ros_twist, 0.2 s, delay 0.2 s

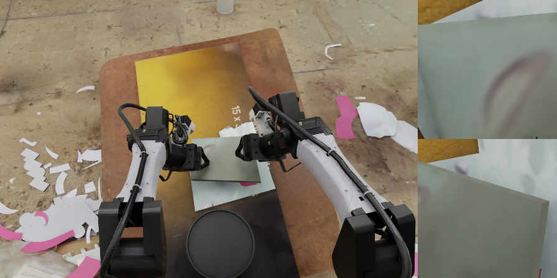R 450 -63 323, 35 40 -85, 17 -92 -36, 59. L 458 75 272, 22 -57 -79, -28 -82 51, 56. Camera 21 76 1038, 56 -4 -83, -8 -100 0

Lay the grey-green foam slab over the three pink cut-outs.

right_twist: {linear: {x: 0.005, y: -0.014, z: 0.007}, angular: {x: -0.06, y: -0.03, z: -0.04}}
right_gripper: {position: 0.059}
left_twist: {linear: {x: 0.002, y: 0.007, z: -0.004}, angular: {x: 0.01, y: -0.01, z: 0.04}}
left_gripper: {position: 0.055}
